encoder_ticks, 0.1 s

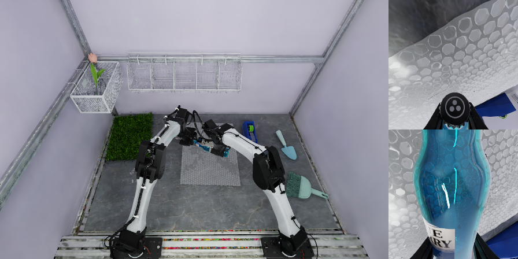R joints 34 138 119 -62 18 -36, 447 -67 36, 29 -17 -94, 88 -33 33, 50. L joints -18 142 122 -52 25 -87, 499 67 35, 14 -49 -86, 88 -34 34, 28. Camera -111 84 901, 63 -1 -78, -1 -100 1
2430,3618,3405,1341,2250,1633,50,1842,3662,3433,1460,2335,1062,28

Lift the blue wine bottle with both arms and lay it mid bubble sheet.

2433,3612,3412,1328,2250,1636,88,1843,3651,3431,1453,2337,1062,55
